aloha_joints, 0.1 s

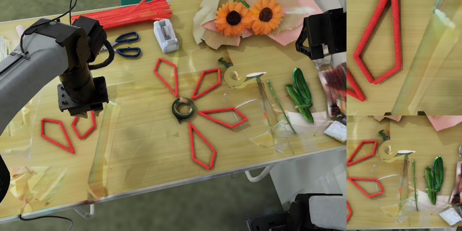R joints -13 78 99 -83 -5 -11, 280 -358 308, 47 -2 -88, 0 -100 1, 92. L joints -31 123 106 -75 1 -32, 350 101 84, -4 1 -100, 2 -100 -1, 24. Camera -4 1 703, 44 -13 -89, -23 -97 3
[-0.533, 2.150, 1.849, -1.303, 0.016, -0.551, 0.26, -0.221, 1.358, 1.720, -1.454, -0.092, -0.201, 1.00]

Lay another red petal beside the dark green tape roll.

[-0.507, 2.125, 1.762, -1.218, 0.024, -0.542, 0.25, -0.221, 1.358, 1.720, -1.454, -0.092, -0.201, 1.00]
